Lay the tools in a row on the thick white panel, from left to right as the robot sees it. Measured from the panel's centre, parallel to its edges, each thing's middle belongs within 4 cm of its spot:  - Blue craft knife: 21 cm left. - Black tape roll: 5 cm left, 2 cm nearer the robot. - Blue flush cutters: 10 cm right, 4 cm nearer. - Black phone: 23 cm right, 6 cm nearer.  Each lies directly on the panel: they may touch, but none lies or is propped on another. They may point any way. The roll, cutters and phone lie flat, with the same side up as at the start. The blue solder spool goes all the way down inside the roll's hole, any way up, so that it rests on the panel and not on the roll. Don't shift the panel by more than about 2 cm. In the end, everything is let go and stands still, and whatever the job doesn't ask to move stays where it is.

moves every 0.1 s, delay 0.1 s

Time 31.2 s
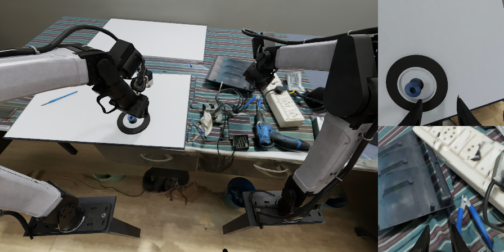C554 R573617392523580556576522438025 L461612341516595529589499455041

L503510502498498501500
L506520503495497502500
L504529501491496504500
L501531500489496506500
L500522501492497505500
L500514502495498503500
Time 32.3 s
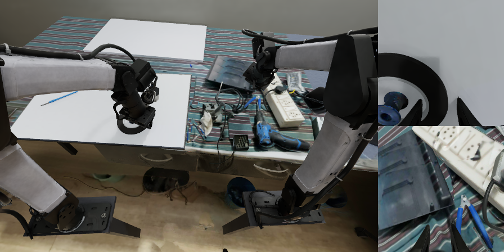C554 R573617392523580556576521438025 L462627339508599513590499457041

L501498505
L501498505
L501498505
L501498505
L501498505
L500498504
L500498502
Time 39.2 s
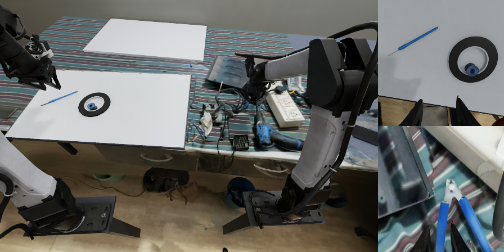C554 R575639386525588539575508435025 L388599357500598521600498509040

R499502497 L498493501501498502500
R499502497 L499497500
R499502497 L499498499
R499502497
R499502497 L500498500
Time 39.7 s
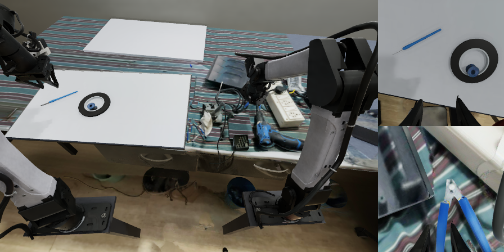C554 R575639386525588539575508435025 L387597357498598521599500511040

R499502497
R499502497
R499502497
R499502497
R499502497499500500475
R499502497499500500475
R498501499499499500487
R498501499499499501487
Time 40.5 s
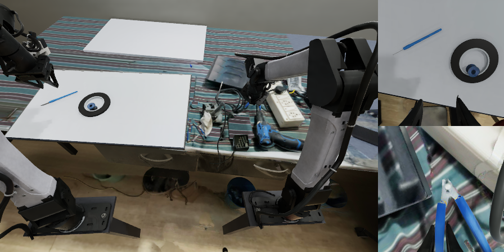C554 R576639386526588539575507435013 L387597357497598521599500511040

R499501499499500501487
R498495500501500501490
R498488501502500501490
R499481503504500501490
R499473505506500501490
R498463508509500502490
R497452512512501502490
R496437515516501501490
R495426516519502501490
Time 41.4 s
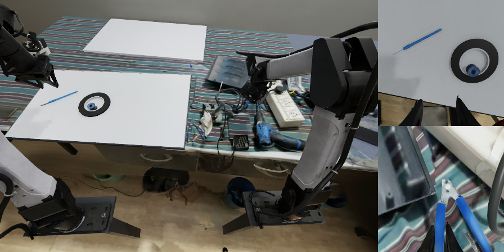C554 R574634386523588543576511436013 L387597357497598521599500511040

R494422515520502501490
R493423513519502501490
R495441511515502500490
R497455511512502500490
R499463511510503499490
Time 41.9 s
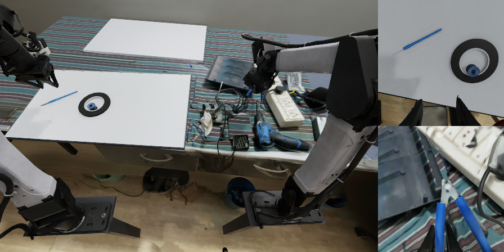C554 R572620388521582553576520438013 L387597357497598521599500511040

R500465511510503499490
R500465511510503499490
R500465511510503499490
R501467511509502499490
R501476507507502499490
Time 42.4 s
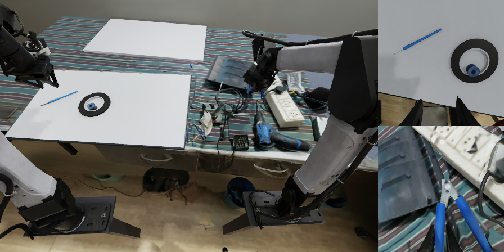C554 R572614390522579557575524438013 L387597357497598521599500511040

R502489503503501499490
hold
hold
R499502500
R499502500
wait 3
R499502500
hold
hold
R488491501499495500490
R475481501499490499490
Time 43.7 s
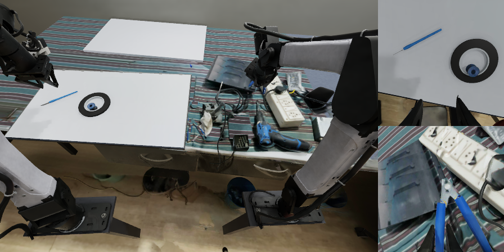C554 R572610390523578559575524438013 L387597357497598521599500511040

R455470501500482497490
R441464499500476496490
R432466495500472495490
R429468493501469495490
R427478489500468495490
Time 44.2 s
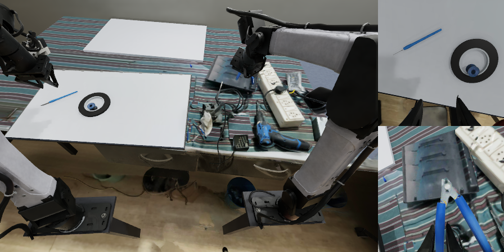C554 R548598390509577563591520462013 L387597357497598521599500511040

R426485487500467495490
R425493484499467494490
R425502482498467493490
R425512479497467492490
R426518477496467492490
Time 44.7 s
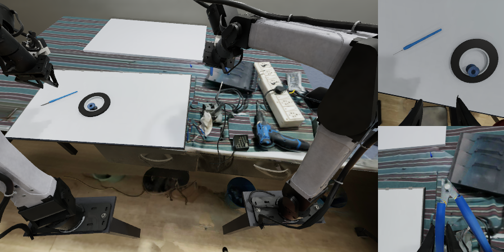C554 R520591384489576564599515499013 L387597357497598521599500511040

R427521473496468492490
R427522470497468493490
R429525467497469493490
R430529464497469493490
R431530463497470493490
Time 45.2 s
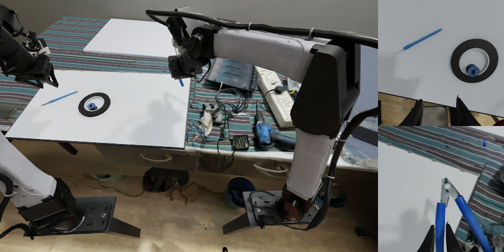C554 R487597371469579553590507542013 L387597357497598521599500511040

R431531463497470493490
R432530463497470493490
R432530462498470493490
R436533464498471493490
R440536466497473493490
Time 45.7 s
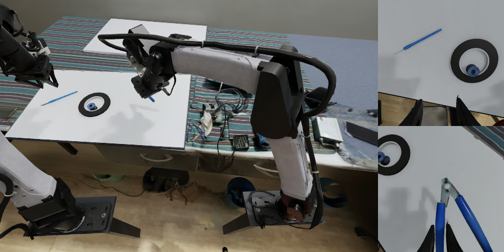C554 R458605357459583539569500572013 L387597357497598521599500511040

R460545476495480492490
R476552485494486492490
R492546493494492493490
R498536496495495495490
R500524497497497497490
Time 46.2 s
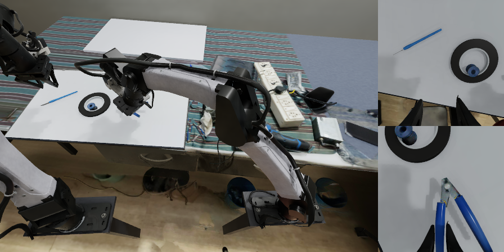C554 R447619350461588529557498582013 L387597357497598521599500511040

R500518497497497498490
R500518497497497498490
R500518497497498498490
R500518497497498498490
R500518497497498498490
R500518497497498498490
R500518497497498498490
R500516498497498498490
R500510498
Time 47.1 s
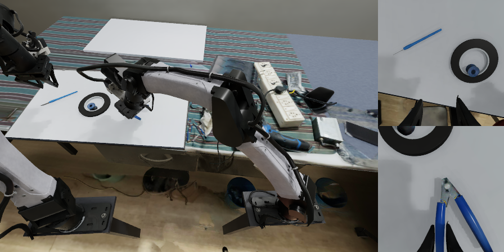C554 R448623350463589527556499583013 L387597357497598521599500511040

R500504500
hold
R501497501
R501497502
R501498502
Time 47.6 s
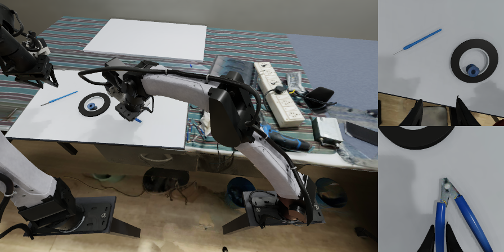C554 R447625349463590524554500584013 L387597357497598521599500511040

R501498502
R500498501
R500498501
R500498501
R500498501
R500498500
R500498500500500500514
R500498500500500500514
R500498500500500500512
hold
R502502499
hold
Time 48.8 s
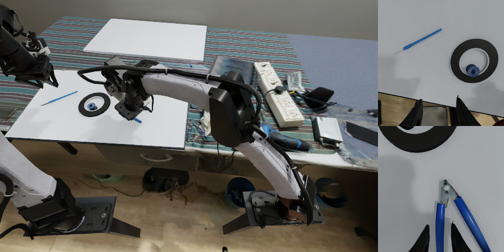C554 R447624349462589525554500584026 L387597357497598521599500511040

R500485500502500502500
R500469500503500505500
R502451502505501508500
R503432503506501511500
R520436511505507508500
R536451520502512504500
R558470532497519499500
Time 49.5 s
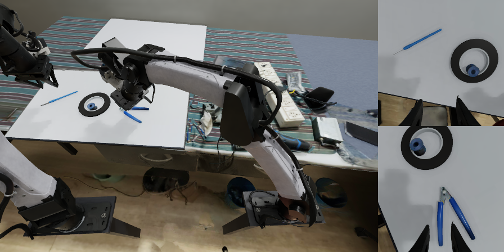C554 R449606351455584530556500583026 L387597357497598521599500511040

R570482539495524496500
R575484542494527495500
R574480540495527496500
R573477537497528497505
R573471537499529498505
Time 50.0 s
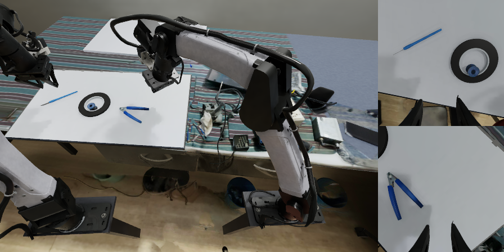C554 R479604367475592531579501561028 L387597357497598521599500511040

R576468533500530500513
R578467531501532501511
R583469524501534501521
R586477517499535500516
R588483512498535499524
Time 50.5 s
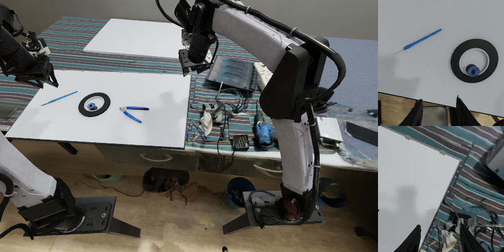C554 R511595379490593535597501526056 L387597357497598521599500511040

R589487510498536499517
R590489506499537499519
R590489502500537500511
R590491496500538499510
R590493492500538499505
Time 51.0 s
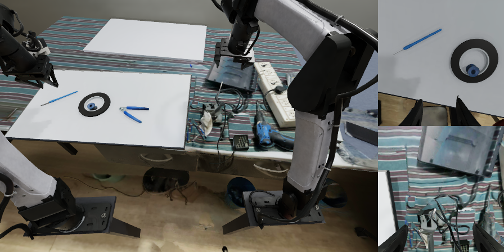C554 R543592383505595532599500484083 L387597357497598521599500511040

R590497487501538499500
R589500484501538499500
R588499482502538499500
R587499484503538498500
R587499484503538498500
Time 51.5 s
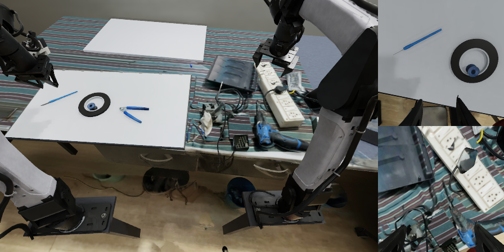C554 R583593378520595523577499436087 L387597357497598521599500511040

R587500484502538498500
R587502481502538498500
R586504480502537497500
R584509479502537497500
R583514476502537497500
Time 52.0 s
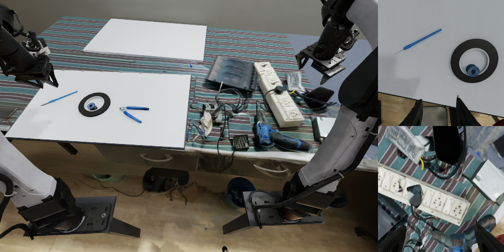C554 R618593371530594514537502407087 L387597357497598521599500511040

R582516472503538496500
R582516471505538495500
R580518467506538495500
R578521464506538495500
R576525461505537495500
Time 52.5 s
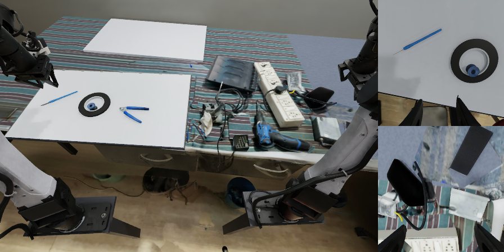C554 R652598358537593504489509401087 L387597357497598521599500511040

R573529461504535496500
R569534465503529496500
R566536471503524496500
R556536479501516497500
R547536484500510498500
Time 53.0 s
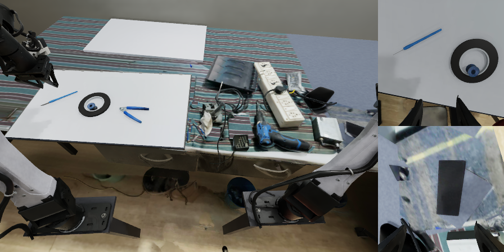C554 R679612345540592495455515412087 L387597357497598521599500511040

R529524491499505498500
R514512495499502498500
R507502499
R505500500
R504500499
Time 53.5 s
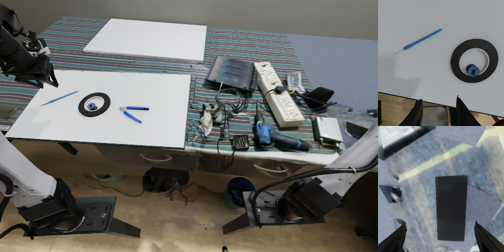C554 R685618343540592494452515414087 L387597357497598521599500511040

R504500499
R503501499
R502501498
R501501498
R501502498
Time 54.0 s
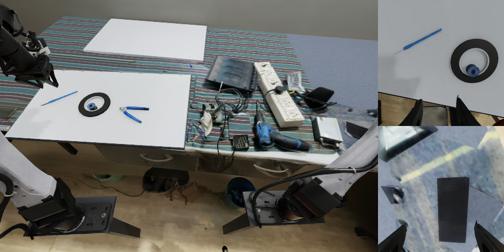C554 R686617343541591494452516414087 L387597357497598521599500511040

R500502499
R500502499
R499502499
R499502499
R499502499
R499502500
R499513498498500503500
R498525497497500505500
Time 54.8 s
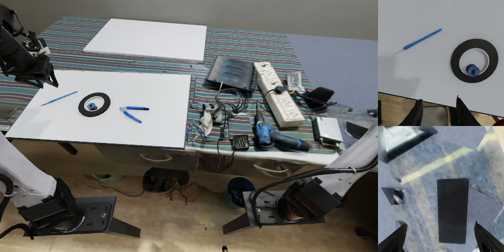C554 R687617343542591493452515414087 L387597357497598521599500511040

R498536496495500506500
R498541495494501507500
R497542494494501508500
R497541494494501508500
R498530494496500506500
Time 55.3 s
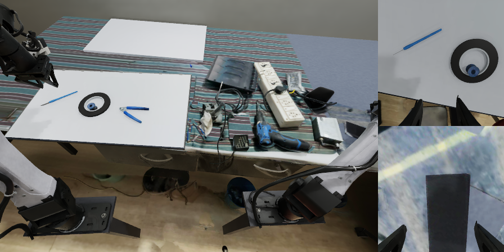C554 R685634342533593486451504413087 L387597357497598521599500511040

R499519496497500504500
R500508497
R500506498
R501504499
R500505498
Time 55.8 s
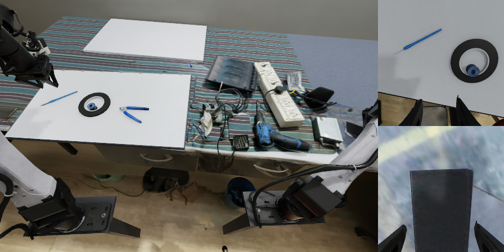C554 R685638341530594484451500413087 L387597357497598521599500511040

R500505498
R499505498
R499505497
R499505497
R499505497
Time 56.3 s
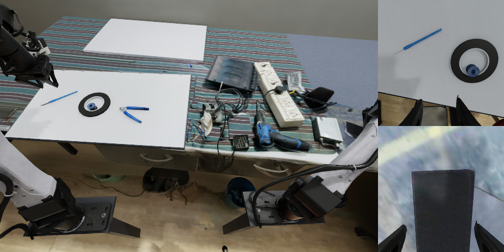C554 R685639341530594484451501413087 L387597357497598521599500511040

R499504498
R499503499
R499502499
R499502499
R499502499
R499502500
R499502500
R499502500
R499502499
R499502500
R499502500
hold
R499502500499501501460
R499502500499501501460
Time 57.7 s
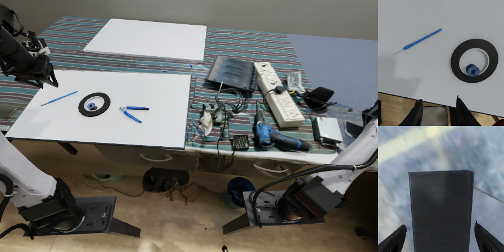C554 R685639340530594483451500413068 L387597357497598521599500511040

R499501501500500501460
R500501501500500501460
R499501501500500501460
R502489503502500499490
R503477504504500496490
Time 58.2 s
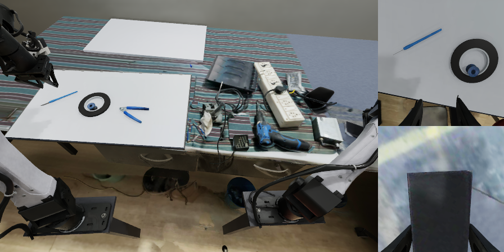C554 R685639341530594483451500413068 L387597357497598521599500511040

R505459506506500493490
R506441506509500490490
R507426507511500488490
R509412508512500485490
R510419506511501485490
R509434505509501487490
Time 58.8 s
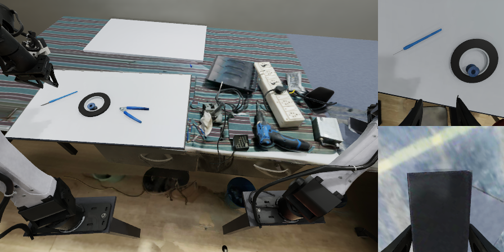C554 R685630342534593488452506413068 L387597357497598521599500511040

R507448503507501490490
R507455503506501491490
R507455503506501491490
R507456503506501491490
R506460502505501492490
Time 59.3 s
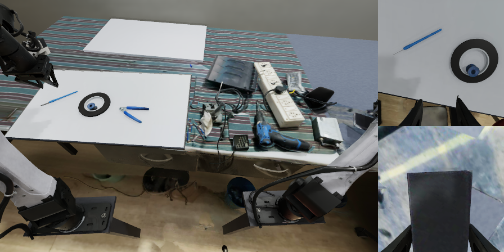C554 R686625342536593491452510413068 L387597357497598521599500511040

R505470502504501494490
R504484501502500496490
R502497499
R501503498
R500504498
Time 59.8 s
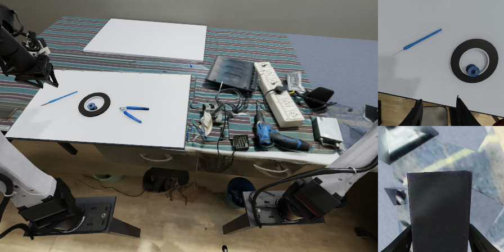C554 R687616343542591494452517414068 L387597357497598521599500511040

R500504499
R500504499
R499504500
R499504500
R499504499
R498504499
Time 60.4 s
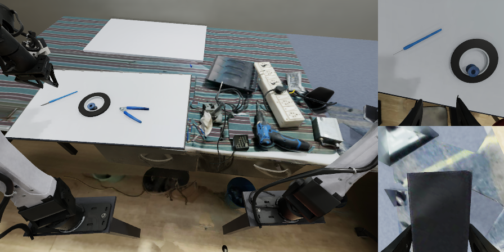C554 R688616343542590494452517414068 L387597357497598521599500511040

R499503500
hold
hold
hold
R487496507499497500490
R474491513499494500490
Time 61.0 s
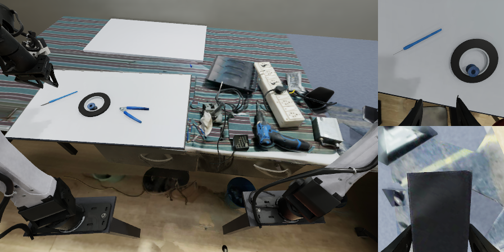C554 R687617342541591493452516414068 L387597357497598521599500511040

R456484522499489499490
R442474534501484498490
R435469540501482497490
R434471538501482498490
R435476534500483499490
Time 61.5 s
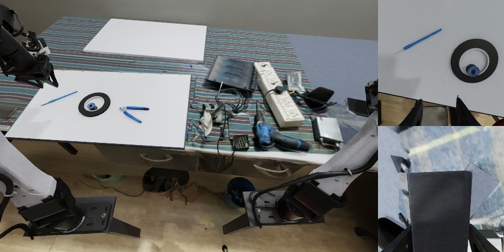C554 R668610352543590500467515407068 L387597357497598521599500511040

R434480530499484499490
R432482526498483500490
R431482525498483499490
R430483522498483499490
R430484521498483499490
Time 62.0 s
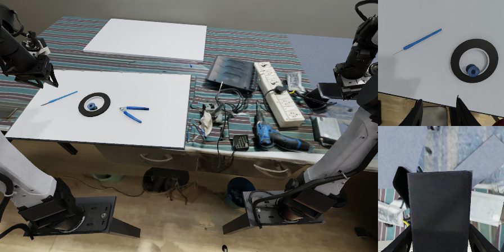C554 R638601366543589512494516401068 L387597357497598521599500511040

R429486518498482499490
R429487516499482499490
R428487515498482499490
R428487514498482499490
R429486515499482499490
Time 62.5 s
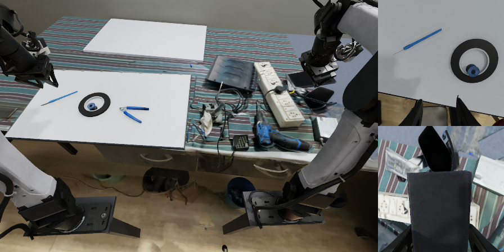C554 R608596374540590520523512403068 L387597357497598521599500511040

R429482517501482499490
R429481516502482499490
R428484514502482499490
R427490511500482499490
R426494508499482499490
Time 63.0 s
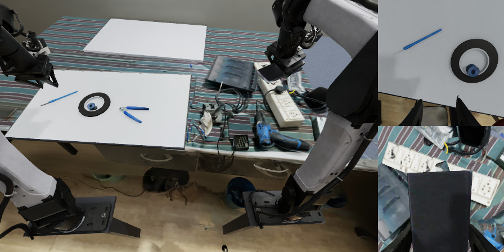C554 R578589378533589532549513414068 L387597357497598521599500511040

R425500506498482498490
R425506503497482498490
R425508502497483498490
R425507501498483498490
R424508499498482498490
